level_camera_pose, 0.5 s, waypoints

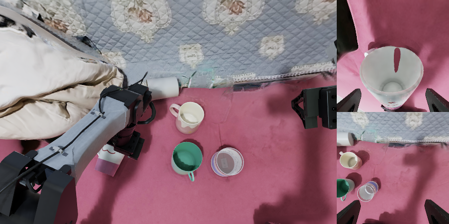R 296 381 188, -2 86 51, 99 -5 13, 91. L -161 646 160, -33 93 -15, 91 27 -32, 92. Camera 744, 0 92 40, 100 0 0
R574595297498586551599495513091 L460661290467593485591527468092

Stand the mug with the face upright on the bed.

R574595297498586551599495513092 L456670288465592484591528469092
